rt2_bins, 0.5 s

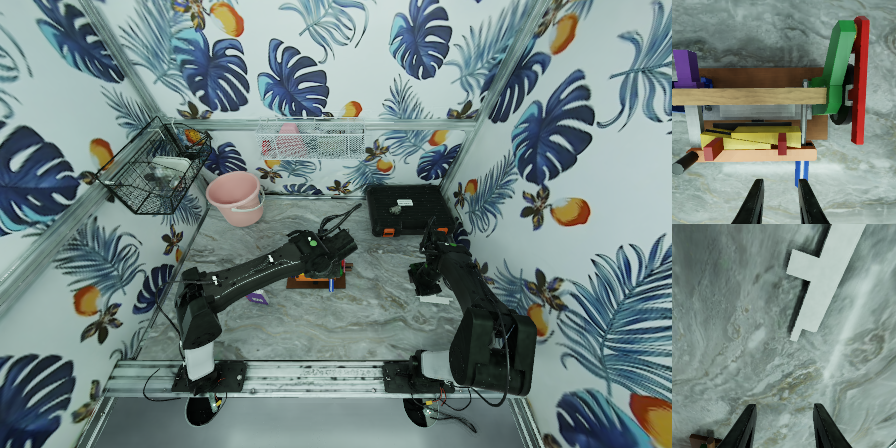R 250 -335 88, 7 5 -100, -98 -18 -7, 42. L 281 -24 156, 37 -1 -93, 1 -100 1, 25. Camera -56 -61 808, 63 0 -78, 0 -100 0

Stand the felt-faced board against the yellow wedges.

0 127 115 121 110 131 103 142 128 128 128 128 128 128 183
